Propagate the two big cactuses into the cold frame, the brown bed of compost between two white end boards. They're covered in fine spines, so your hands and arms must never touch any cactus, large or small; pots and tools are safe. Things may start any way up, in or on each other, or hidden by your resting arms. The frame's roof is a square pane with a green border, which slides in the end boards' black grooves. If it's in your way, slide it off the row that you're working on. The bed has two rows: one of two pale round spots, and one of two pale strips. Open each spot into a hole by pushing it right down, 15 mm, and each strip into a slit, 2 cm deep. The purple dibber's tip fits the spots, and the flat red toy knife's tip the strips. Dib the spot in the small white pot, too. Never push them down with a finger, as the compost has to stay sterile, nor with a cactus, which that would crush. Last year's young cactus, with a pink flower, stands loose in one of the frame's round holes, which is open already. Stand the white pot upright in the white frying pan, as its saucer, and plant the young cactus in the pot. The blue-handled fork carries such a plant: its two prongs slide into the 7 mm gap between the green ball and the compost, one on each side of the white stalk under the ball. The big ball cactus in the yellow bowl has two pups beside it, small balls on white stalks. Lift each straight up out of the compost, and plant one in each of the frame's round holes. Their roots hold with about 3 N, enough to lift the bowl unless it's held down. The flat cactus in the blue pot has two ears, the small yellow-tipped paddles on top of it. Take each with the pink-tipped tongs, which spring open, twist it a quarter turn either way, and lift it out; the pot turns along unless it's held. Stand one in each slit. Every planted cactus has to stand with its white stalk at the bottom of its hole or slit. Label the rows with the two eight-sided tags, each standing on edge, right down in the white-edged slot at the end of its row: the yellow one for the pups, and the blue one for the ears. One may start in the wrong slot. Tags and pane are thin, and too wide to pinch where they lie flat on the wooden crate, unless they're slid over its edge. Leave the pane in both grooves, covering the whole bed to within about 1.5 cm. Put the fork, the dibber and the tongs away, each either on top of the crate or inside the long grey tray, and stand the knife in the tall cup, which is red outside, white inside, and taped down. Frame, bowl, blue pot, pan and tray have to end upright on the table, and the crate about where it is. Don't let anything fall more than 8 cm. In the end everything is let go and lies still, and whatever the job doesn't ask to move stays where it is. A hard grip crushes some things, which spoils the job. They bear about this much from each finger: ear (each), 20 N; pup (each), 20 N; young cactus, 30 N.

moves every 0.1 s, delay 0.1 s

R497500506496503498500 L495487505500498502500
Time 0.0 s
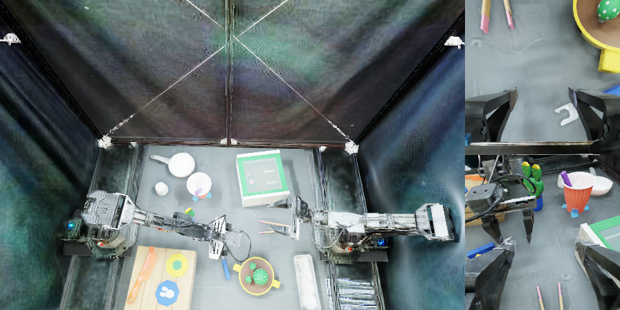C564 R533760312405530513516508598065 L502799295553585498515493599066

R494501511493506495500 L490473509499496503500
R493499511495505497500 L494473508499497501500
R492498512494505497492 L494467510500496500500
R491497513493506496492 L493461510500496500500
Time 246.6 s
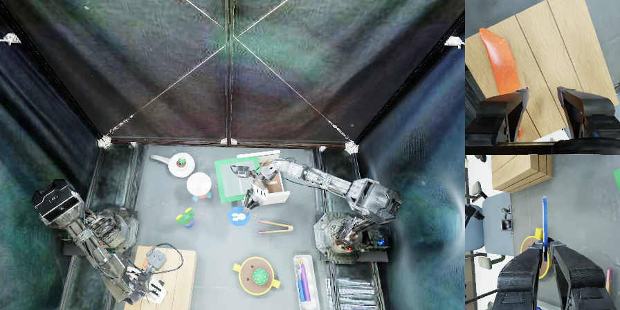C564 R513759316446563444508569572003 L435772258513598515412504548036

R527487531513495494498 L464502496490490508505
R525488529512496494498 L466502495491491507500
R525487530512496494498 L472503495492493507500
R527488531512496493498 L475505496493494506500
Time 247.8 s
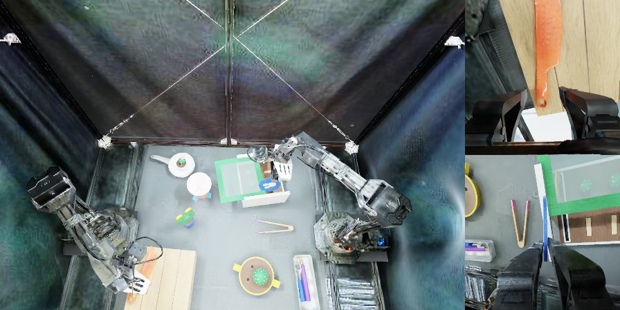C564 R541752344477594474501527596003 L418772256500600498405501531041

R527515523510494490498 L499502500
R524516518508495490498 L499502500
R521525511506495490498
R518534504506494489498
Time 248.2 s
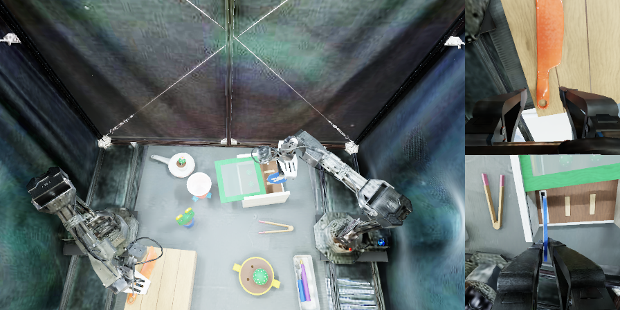C564 R549756351489598485496515599003 L418773256499600498405499531041

R515537501506494489498
R502534492503494492498
R493529488501495495498
R489525487500497496498
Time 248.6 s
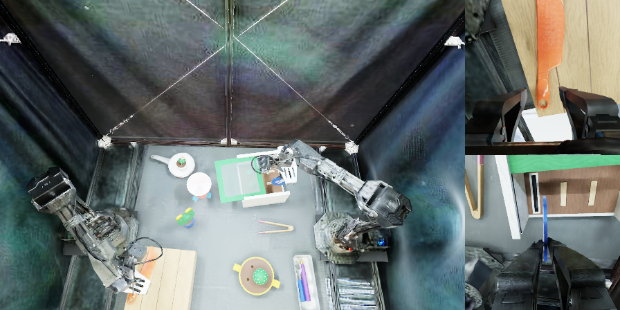C564 R553766351499600492490508599003 L418773256499600498405499531041

R490522488499498496498
R493519490499499497498
R496515492498500497498
R498514494498500498498
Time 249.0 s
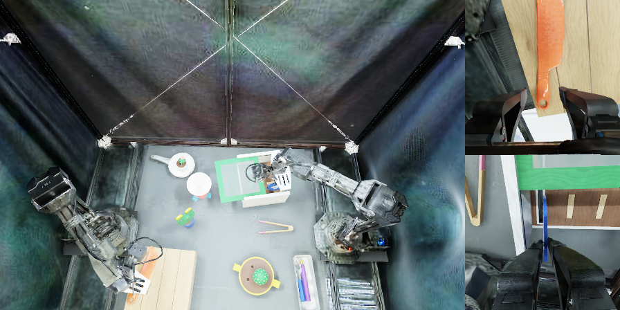C564 R549772348502600493486507599003 L418773256499600498405499531041

R498514495
R498514496
R500514496498501498498
R499514496498501498498
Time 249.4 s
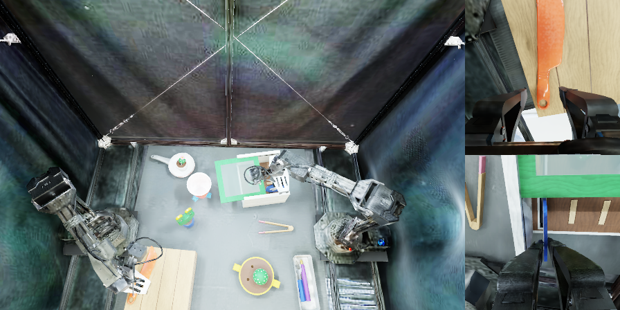C564 R548775347502600493485507599003 L418773256499600498405499531041

R499512496499501498498
R501509497499501498498
R501508497498501498498
R502507497498502498498
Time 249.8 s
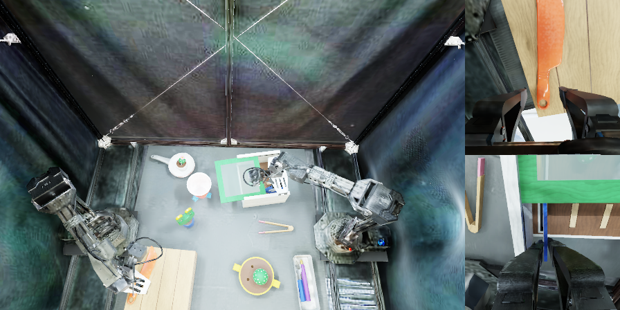C564 R547776346502600493485507599003 L418773256499600498405499531041

R502506498498502498498
R502506498498501498498
R502506498
R502504498
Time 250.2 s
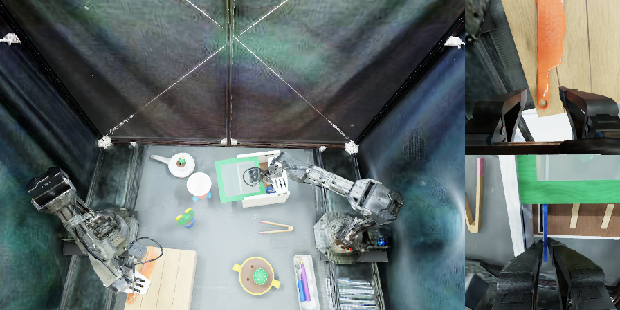C564 R547777346503600493485508599003 L418773256499600498405499531041

R501502499
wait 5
R501503500
R501505500
R501507499
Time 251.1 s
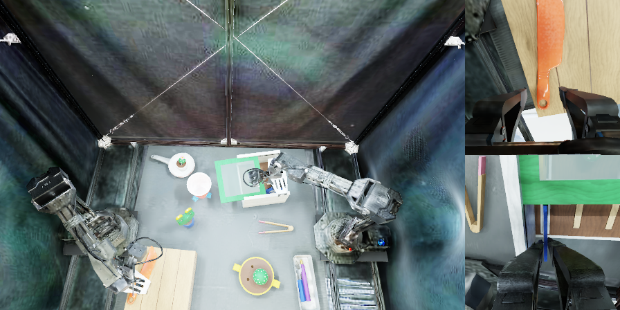C564 R548778346504600491486509599003 L418773256499600498405499531041

R500507500
R500508500
R500509500
R500508500
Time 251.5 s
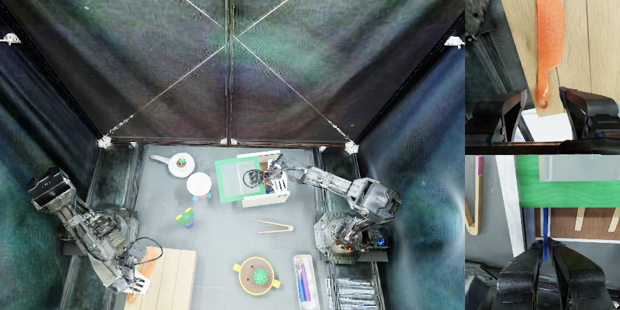C564 R548781345504600491486509599003 L418773256499600498405499531041

R499508500
R501509500
R500509500
R500509500
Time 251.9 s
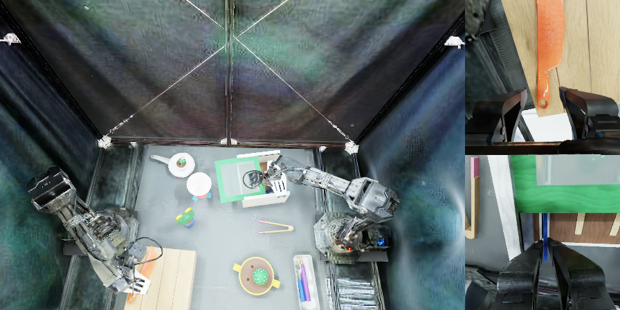C564 R548784346504600492486509599003 L418773256499600498405499531041

R500509500
R500506500
R501503500
R501503499
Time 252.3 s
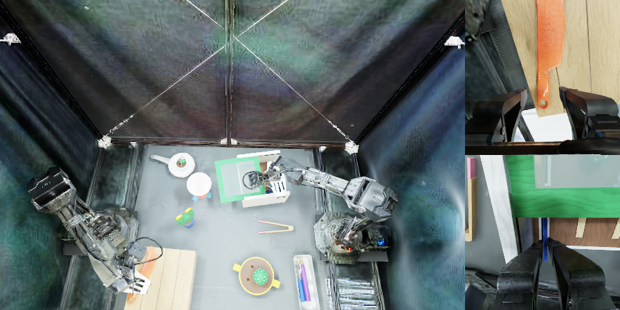C564 R548786346504600492486509599003 L418773256499600498405499531041

hold
R500502500
hold
R500502499
R500502499
hold
R500502500500500500514
hold
R500501501
R500499501500500500494
R500499501500500500495
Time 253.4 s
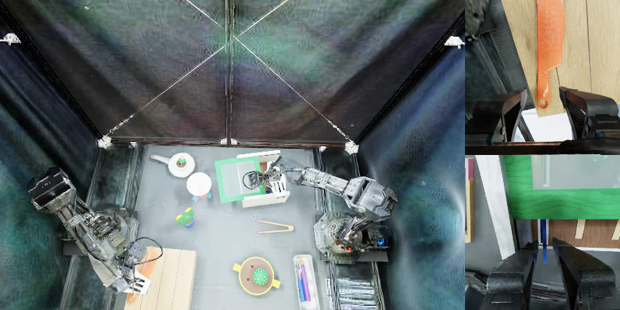C564 R548786346504600492486509599013 L418773256499600498405499531041

hold
hold
R499498502
hold
R499498502
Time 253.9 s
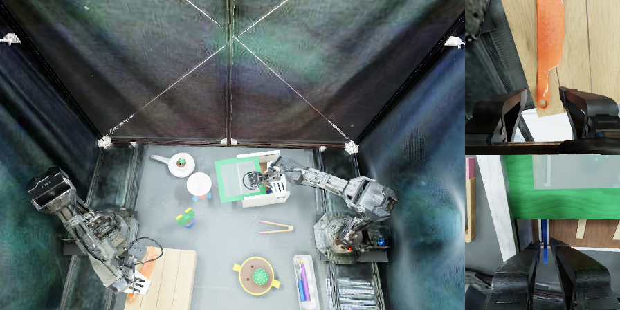C564 R548786346504600491486509599009 L418773256499600498405499531041

R499498502
R499498502
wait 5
L500507499
L501515500
L500519501
L500518501
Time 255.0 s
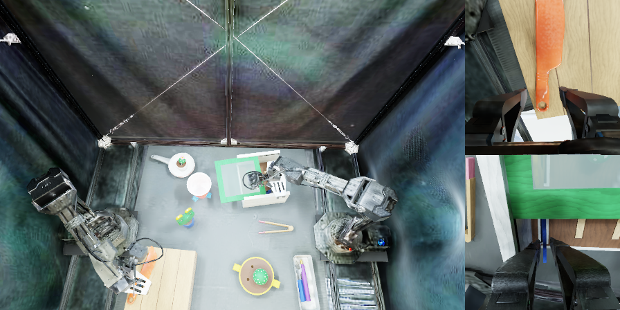C564 R548786346504600492486509599009 L418776255499600498405500531041

L500515501
L499511502
L499510502
L500509502
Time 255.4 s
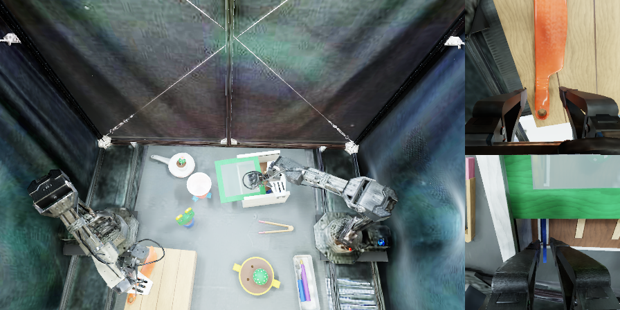C564 R548786346504600492486509599009 L418780255499600498405500531041

L500509502
L500510502
L500510503
L500506502
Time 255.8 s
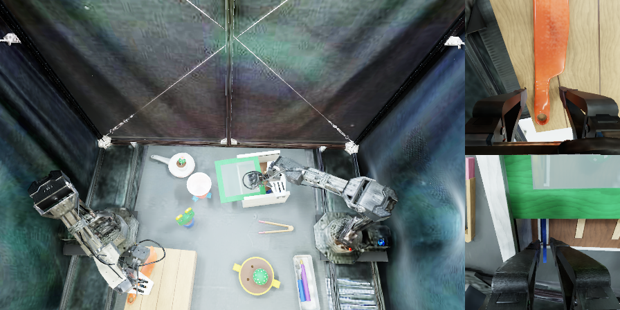C564 R548786346504600492486509599009 L418783255499600498405500531041

L500504502
L500502502
L499502503
L500502503
L500502502
L499502502
L499502503
L500502502501501500460
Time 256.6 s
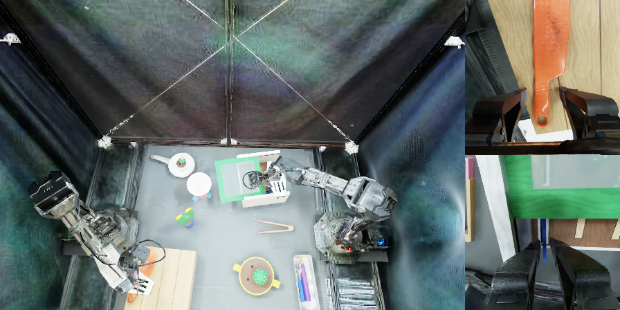C564 R548786346504600492486509599009 L418784255499600498405500531041

L500502502501501500460
L499502501500500500473
L498502501500500501481
L498501501500500501481
